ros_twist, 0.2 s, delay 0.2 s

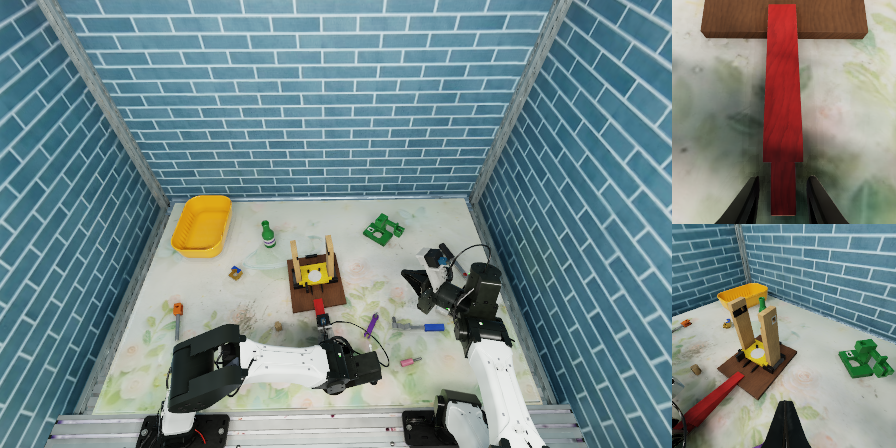R 285 -221 227, 68 69 -27, 71 -71 -2, 0. L 172 -28 31, 58 9 -81, 18 -98 2, 35. Camera -126 -45 914, 64 -1 -77, -2 -100 0

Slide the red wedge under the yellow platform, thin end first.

right_twist: {linear: {x: 0.000, y: 0.000, z: 0.000}, angular: {x: 0.00, y: 0.00, z: 0.00}}
right_gripper: {position: 0.000}
left_twist: {linear: {x: -0.001, y: 0.000, z: 0.002}, angular: {x: 0.00, y: 0.00, z: 0.00}}
left_gripper: {position: 0.036}
